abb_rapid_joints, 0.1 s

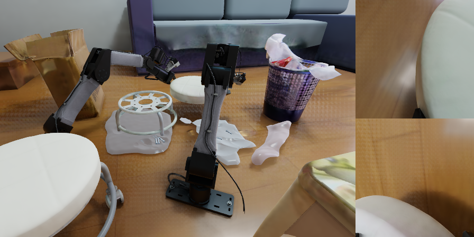R joints 2 127 118 -47 -7 70, 567 -241 139, 55 15 -82, -75 -36 -56, 92. L joints -18 140 126 -24 20 5, 605 15 132, 58 -56 -59, -61 -78 13, 0. Camera -361 -340 488, 81 29 -50, 34 -94 0
T_ROB_R: MoveAbsJ [1.6,127.1,118.2,-46.5,-6.9,69.6], vmax, fine, tool0;
T_ROB_R: g_MoveTo 92.0;
T_ROB_L: MoveAbsJ [-18.4,139.8,125.6,-23.5,20.2,5.2], vmax, fine, tool0;
T_ROB_L: g_MoveTo 0.0;

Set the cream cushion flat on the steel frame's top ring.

T_ROB_R: MoveAbsJ [3.8,126.1,122.9,-49.2,-9.6,71.7], vmax, fine, tool0;
T_ROB_R: g_MoveTo 91.8;
T_ROB_L: MoveAbsJ [-19.2,138.2,125.5,-23.3,22.3,5.3], vmax, fine, tool0;
